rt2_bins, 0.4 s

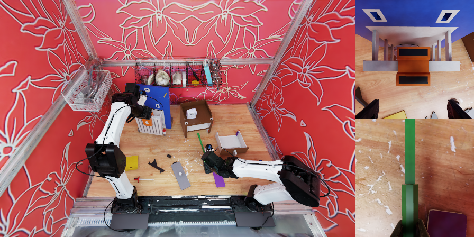R 211 -114 37, 53 13 -84, 22 -98 -2, 16. L 407 262 258, 46 -10 -88, -20 -98 1, 78. Camera -153 63 862, 66 0 -75, -1 -100 -1

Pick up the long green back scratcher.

0 127 131 124 129 132 128 255 128 128 128 128 128 128 40
